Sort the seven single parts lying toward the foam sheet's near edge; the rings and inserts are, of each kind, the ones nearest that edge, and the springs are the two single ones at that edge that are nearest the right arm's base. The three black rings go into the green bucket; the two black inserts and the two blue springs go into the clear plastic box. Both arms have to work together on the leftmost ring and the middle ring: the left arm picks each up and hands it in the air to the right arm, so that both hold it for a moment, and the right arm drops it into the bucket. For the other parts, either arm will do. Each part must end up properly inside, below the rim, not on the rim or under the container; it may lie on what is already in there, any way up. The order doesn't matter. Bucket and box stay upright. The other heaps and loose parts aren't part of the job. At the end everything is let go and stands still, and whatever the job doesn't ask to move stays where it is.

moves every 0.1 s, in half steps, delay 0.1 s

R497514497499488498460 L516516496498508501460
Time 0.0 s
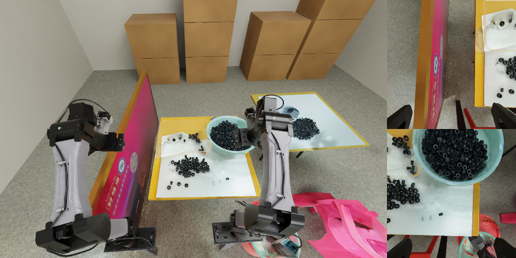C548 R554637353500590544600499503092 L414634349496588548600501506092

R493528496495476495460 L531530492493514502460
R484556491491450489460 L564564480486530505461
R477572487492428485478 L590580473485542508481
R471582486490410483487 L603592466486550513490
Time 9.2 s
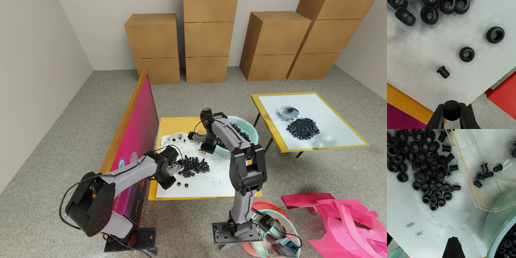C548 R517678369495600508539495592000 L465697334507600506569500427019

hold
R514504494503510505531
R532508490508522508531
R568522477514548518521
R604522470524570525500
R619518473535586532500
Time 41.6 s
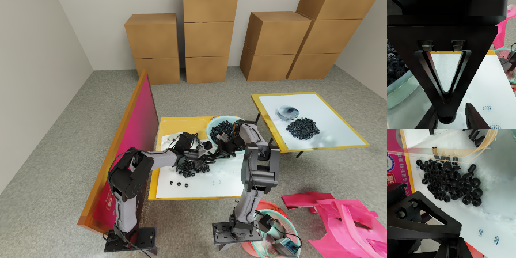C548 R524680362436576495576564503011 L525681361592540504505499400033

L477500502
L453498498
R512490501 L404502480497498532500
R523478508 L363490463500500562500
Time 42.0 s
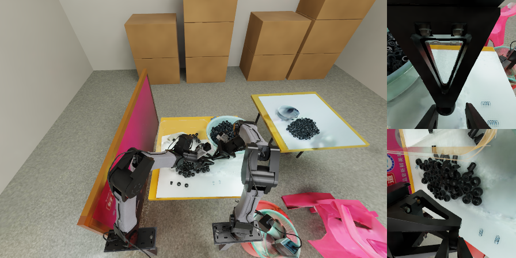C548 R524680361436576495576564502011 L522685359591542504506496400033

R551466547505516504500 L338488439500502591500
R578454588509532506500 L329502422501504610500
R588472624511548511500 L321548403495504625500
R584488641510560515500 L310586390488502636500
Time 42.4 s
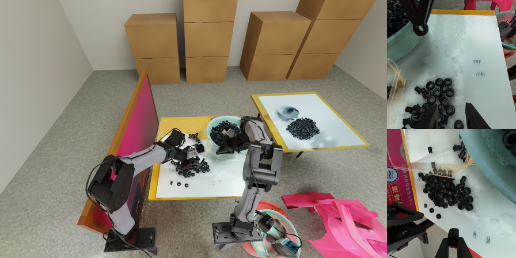C548 R533676370435576505576565496011 L503683354570571506508501400033

R570518652512564518500 L337600399485502622500
R568534668516568519500 L363594417489502607500
R557548648515550512500 L394576446495500573500
R548554627514532508500 L420562466495500550500
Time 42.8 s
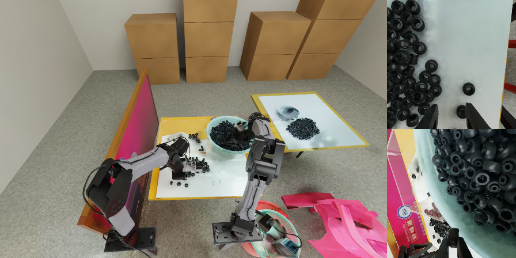C548 R543681389434571526566571475011 L486696342527596503505501400033

R533540590514516504500 L441538480495498532500
R524524563515508500500 L459516489496498522500
R518500540515504498500 L469506492498498516500
R516496533514502495500 L472504490496498514500
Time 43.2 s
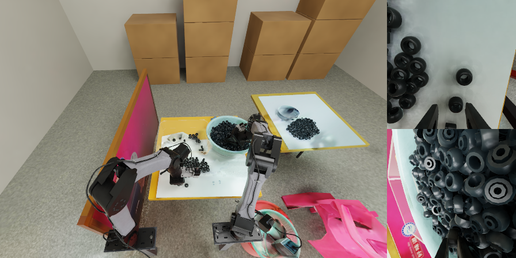C548 R546690399435568533561573469011 L481702340515599502505501400033

R513496526509502496500 L474504491496498514500
R513498522507502498500 L474504491494498513500
R511498522507502498500 L477504487495498511500
R511498522507500498500 L481504486494500509500
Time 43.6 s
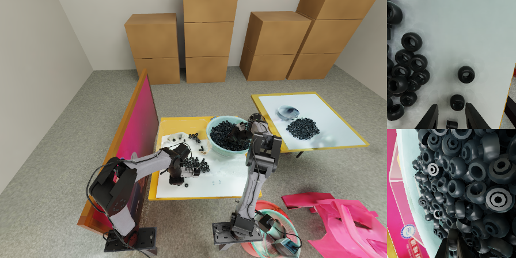C548 R547690400435568534561573470011 L480702340513599502505502400033

R510496517507500498500 L487502488494500507500
R509496513507500498500 L490502491
R507496506 L495502495
R503498503
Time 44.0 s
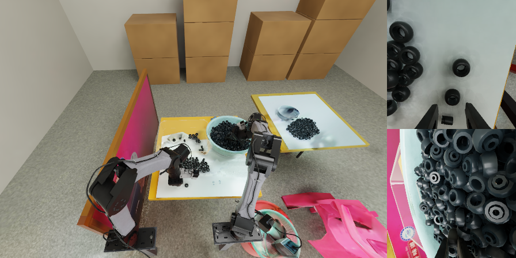C548 R548690402436567536561574472011 L478703339509600500506500400033

hold
hold
hold
hold
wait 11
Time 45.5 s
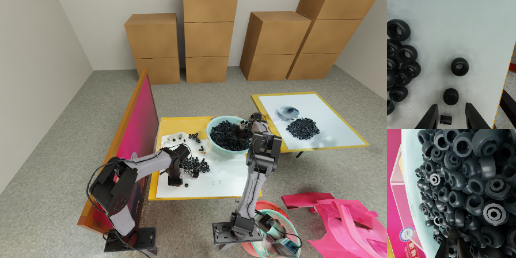C548 R548689403436567537562574473011 L478703338509600499506499400033

R500498500500500500514 L501510502
R500498500500500500513 L501520502
R513490491500500500509 L501526502
R525482484 L501528502
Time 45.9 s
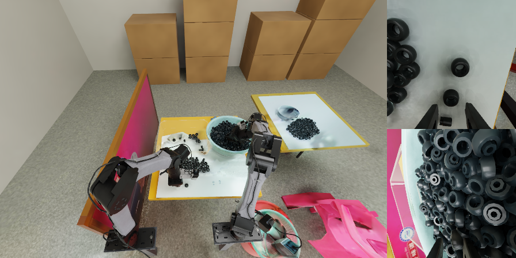C548 R548689403436567537562574473023 L478704338508600499506498400033

R524450473495494488500 L503522503
R518420465491488479500 L505514505
R496408432487480465500 L505508505
R483418394481476455500 L503506503
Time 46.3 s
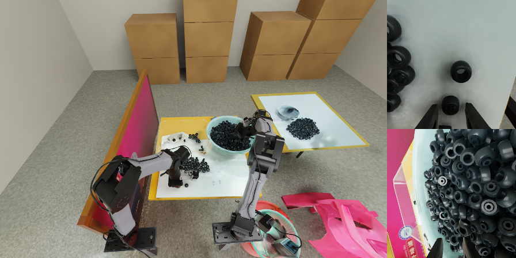C548 R553682403438569537566571476024 L478707338508600499506498400033

R462454344475472448500 L502506501
R451478323477470442500 L502504501
R450520312473468439500
R458548321474470437500
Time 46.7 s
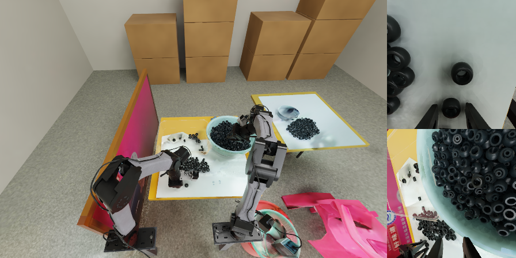C548 R546673385450583526582555483024 L478707338509600499506499400033

R468572336477470434500
R476582346479472432500
R485590365486472430500
R491596381492474429500
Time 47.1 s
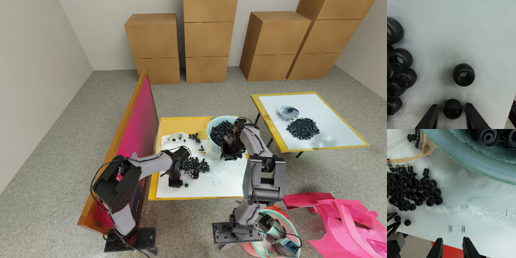C548 R535684358470595505595530495024 L478708339509600500506499400033

R502596409497484441500
R512594435502494455500
R524566471507504469500
R525544492511508476500
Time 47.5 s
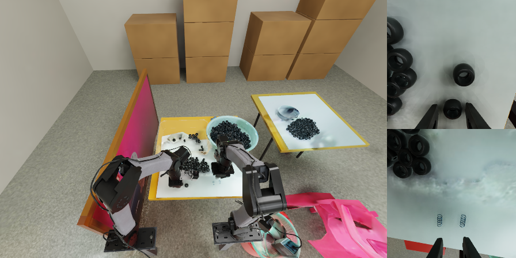C548 R530699341490599496599510509024 L478708339509600500506499400033

R522518504511508482500
R519510499509506484500
R519506493504506485500
R520506487502504486500
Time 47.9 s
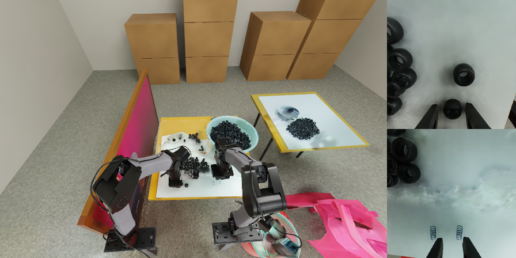C548 R531702343493600501599507508024 L478708339509600500506499400033

R519506484500504485500
R519506482500504485500
R516504486499504487500
R514498494500504492500
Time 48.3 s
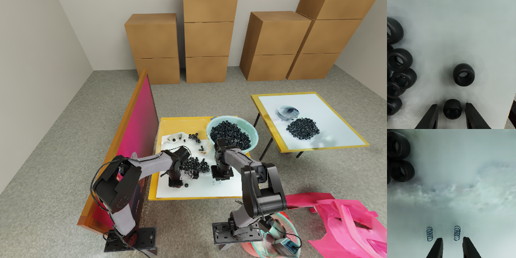C548 R532704342496600500600504508024 L478708339509600500506499400033

R509496498502502494500
R505498497
R503500497
R500502494
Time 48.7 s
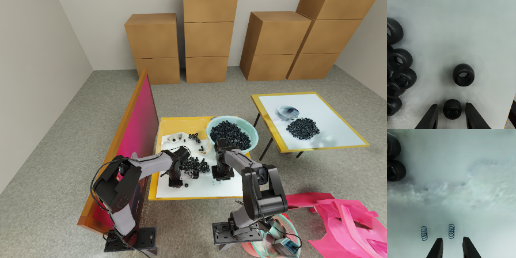C548 R533703342500600502600500506024 L478708339509600500506499400033

R499502496
R499502496
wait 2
R496514493 L500500500502500501495
R495528488 L500500500502500501495
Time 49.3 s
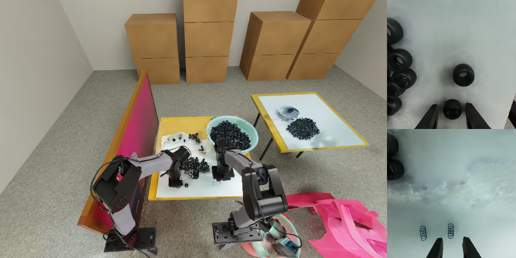C548 R534703341500600501600500506024 L478708339509600500506499400032

R496532493 L500500500502500501491
R495526505 L499498502502500501491
R495518517505502504500 L499498502502500501491
R496514515 L499498504502500501491
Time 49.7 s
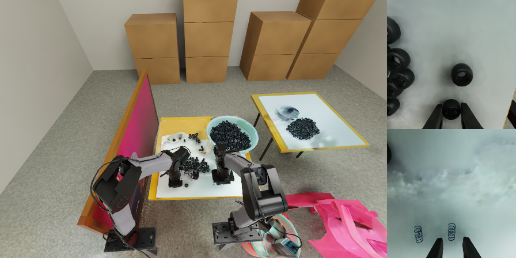C548 R534707338500600500600500507024 L478708338509600499506499400021

R496512514 L499498502502500501491
R496512507 L499498504502500501491
R496512507 L499498502502500501495
R496512505 L499498504502500501495
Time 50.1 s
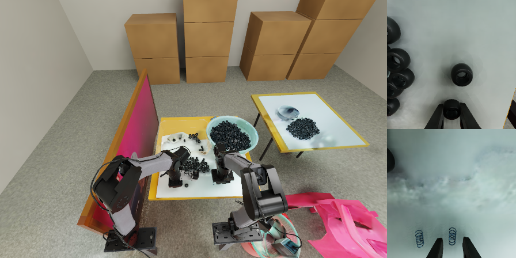C548 R533707339500600501600500507024 L478708338509600499506499400019

R496512505 L499498502502500501495
R496510505 L499498504502500501506
R497506503
hold
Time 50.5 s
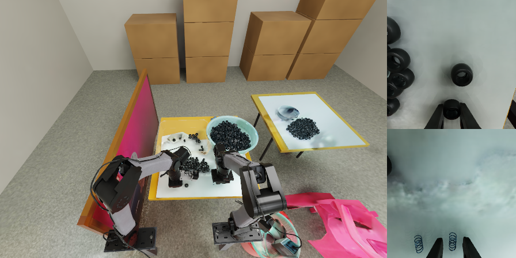C548 R533708340500600501600500507024 L478708338509600499506499400019

hold
hold
R500502500500500500495
R500502500500500500495
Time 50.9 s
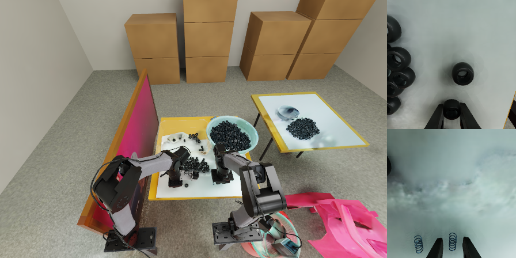C548 R533708340500600501600500506023 L478708338509600500506499400019

R500502500500500500491
R498500499499500502491
R498500499499500502492
R499500498499500502494
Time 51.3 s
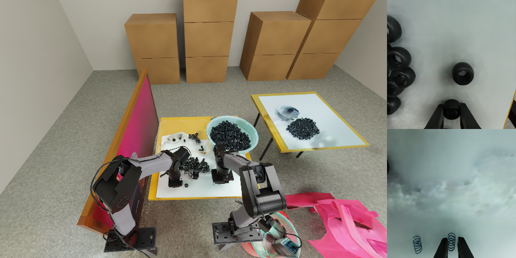C548 R534709340501600501600499506012 L478708338509600500506499400019

R497500497499500502495
R497500497499500502495
R497500497499500502495
R499500498499500502495
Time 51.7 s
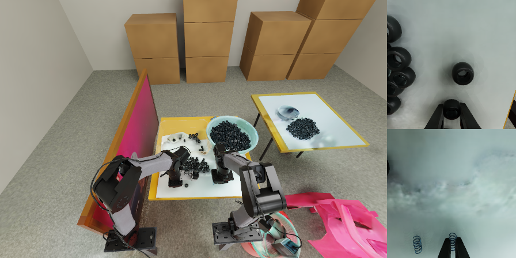C548 R534709340501600501600499506007 L478708338509600500506499400019

R499500498499500502506
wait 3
R496476501 L502490501
R495452503 L502480501
R481400526501496502500 L502458501
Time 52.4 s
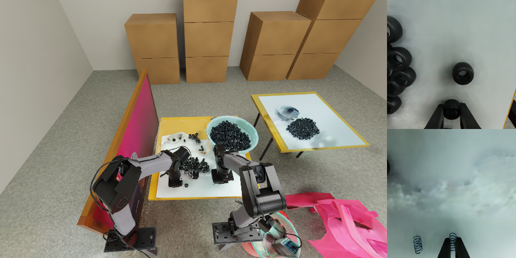C548 R533708340500600501600500506007 L478707339509600500506500400019

R470352548506494500500 L500440500
R449330579511492499500 L499432498
R439338579505492495500 L496432493
R430374580498492493500 L491452487493500504500
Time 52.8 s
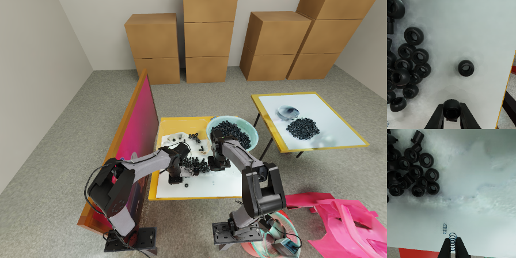C548 R526688352496600508599504510007 L479699340512599504506503400019

R427406586492494492500 L490466485492500506500
R422440597492494490500 L490482485492500506500
R417456608496494491500 L491488487493500504500
R417498608499494489500 L494490492495500503500
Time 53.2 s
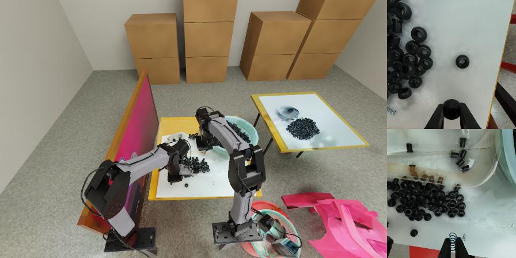C548 R510675372494599509599505515007 L479695340511599502506502400019

R419530606501494490500 L496490493
R435580586501494490500 L497490495
R448612575503494490500 L497490495
R469622552505496491500 L497492495
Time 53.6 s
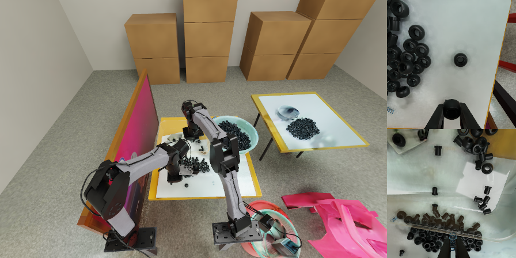C548 R496683389494600507598504520007 L478694339510599502506501400019

R476618549510498492500 L499496496
R488588538514500495500
R491564533514500495500
R495532528514500495500
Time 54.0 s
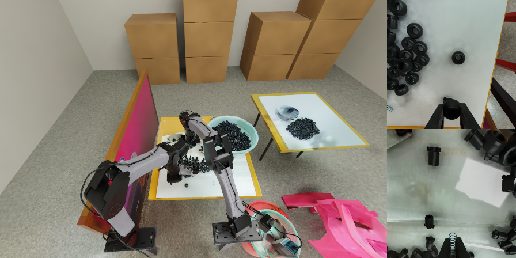C548 R493702392495600505598504520007 L478694338509600500506500400019

R496512528514500495500
R499504520510500492500
R503502513506500491500
R504502509506500491500
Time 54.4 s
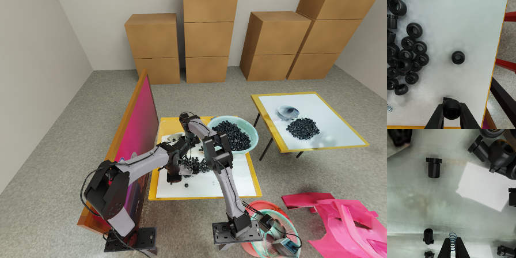C548 R492705394494599508598504520007 L478694338509600500506500400019

R504502509505500491500
R504502509504500493500
R506502508504500493500
R506496510505500495500
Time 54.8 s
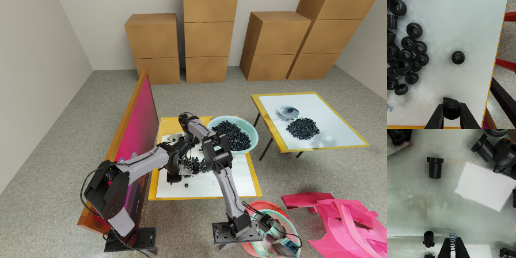C548 R492706394496600508598503521007 L478694338509600500506500400019

R504490509
R500488508
R498490506
R496490505
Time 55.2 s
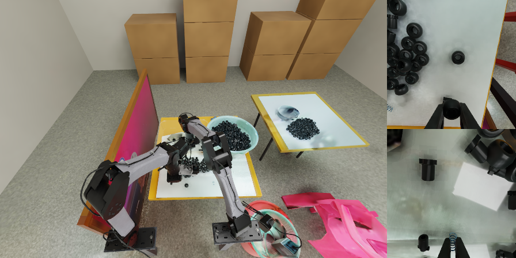C548 R493706394498600509598500521007 L478694338509600500506500400019

R497492503
R498492501
R498494501
R498496499
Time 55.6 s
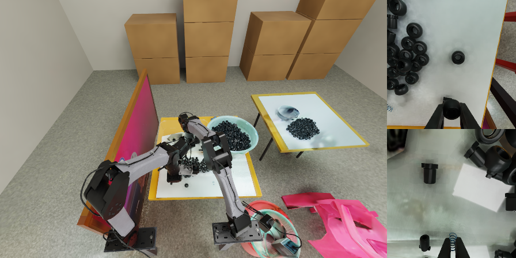C548 R492706395498599510598500521007 L478694338509600500506500400019

R498496499
R498496499
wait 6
R500496500500500500521
R500496500500500500521
R500496500500500500514
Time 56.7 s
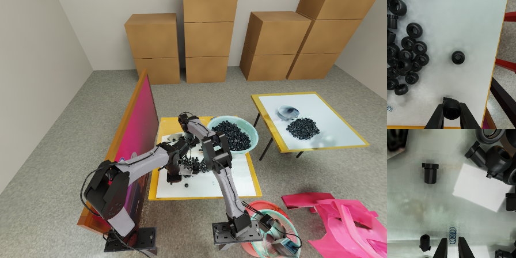C548 R492706395498599510598500521020 L478694338509600500506500400019

hold
hold
hold
R500478500
R501456498
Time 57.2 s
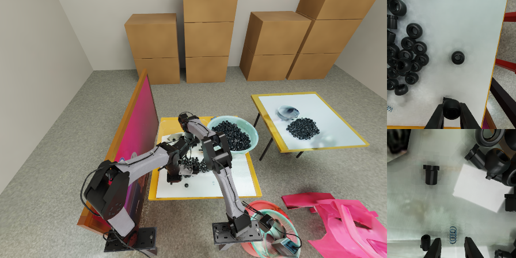C548 R492705395497599511598500521028 L478694338509600500506500400019

R508408492497502510500
R518374478491504516500
R551362452485508533500 L507490504
R579358430483510547500 L514480508
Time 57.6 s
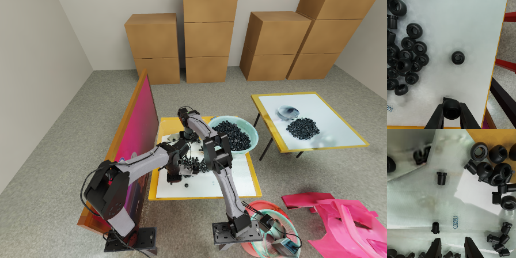C548 R491693397493599513598504521028 L478694339510600500506500400019

R615388405479512554500 L555468527501500475500
R625422391477510560500 L588464536498500454500
R613458382476506564500 L618474545495500428500
R600476384479502569500 L640482557495502412500
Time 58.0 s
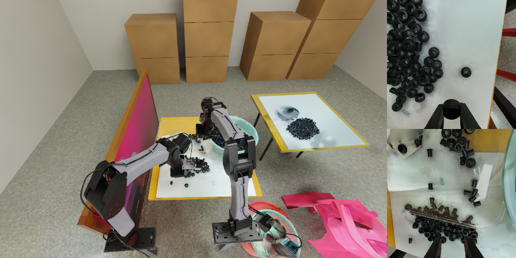C548 R511674385471595510596528509028 L487686343524597504505503400019

R587488387483500568500 L653490569496500399500
R579492385488498567500 L663492572498502394500
R540506401493494550500 L653498563497502398500
R506516419496492536500 L641496559498504402500
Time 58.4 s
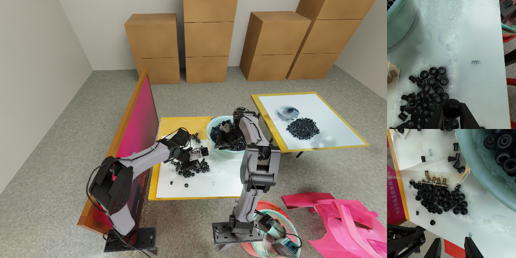C548 R531673370447585506585553499028 L508683353566575506507502400019

R475514446499490525500 L609492548499502421500
R470510467501492519500 L581488537502502438500
R478502488504496516500 L549488520502502461500
R482500491505498514500 L526496509500502477500
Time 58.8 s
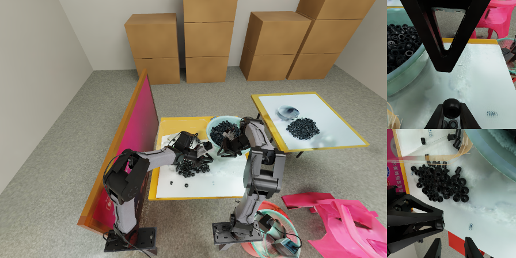C548 R531676362441581503581559499028 L523681361588547506507500400019

R482498491503498513500 L512514501497502489500
R483498487501498513500 L505528497495502495500
R483496487501498513500 L503534497494502498500
R483496487501498513500 L501538496492502500500
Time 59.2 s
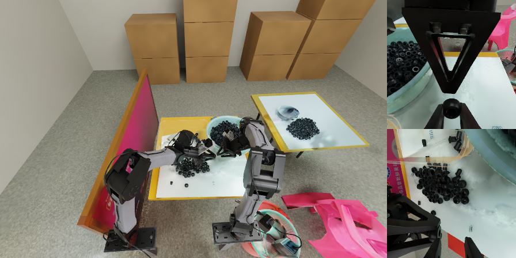C548 R531677363440580504580560501028 L525677362591540507507502400019

R486496490499498510500 L499538496491500502500
R491496495500498506500 L497526495
R495498496 L499510498
R499500496
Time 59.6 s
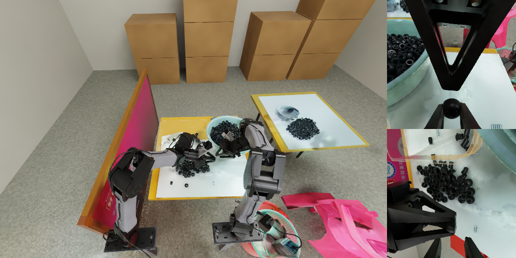C548 R529676362437578504578563502028 L525682361591541505506498400019

hold
hold
hold
hold
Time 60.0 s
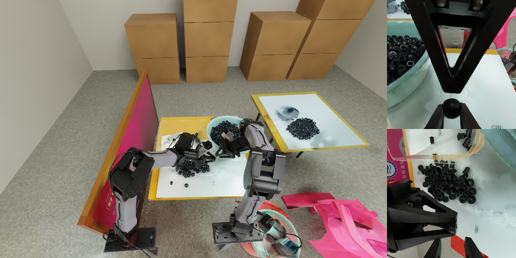C548 R529676362436577504577564502028 L525682361591540505506499400019

R490512499494496500500
R478524498489492501500
R476528498487490501500
R478534498485492502500
R489532501485496502500
R493528502487498501500
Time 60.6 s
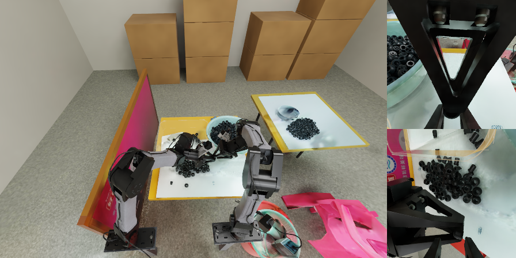C548 R526677361436577499577564504028 L525682361591540505506498400019

R495522503489498501500
R497518503492498500500
R497518503492500500500
R499518504492500500500
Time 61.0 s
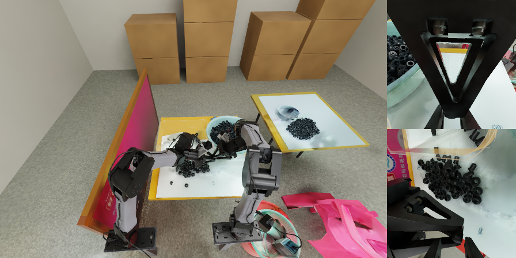C548 R525678361436577498577564504028 L525682361591540505506498400019

R499518504492500500500
R499514504492500500500
R501508504
hold
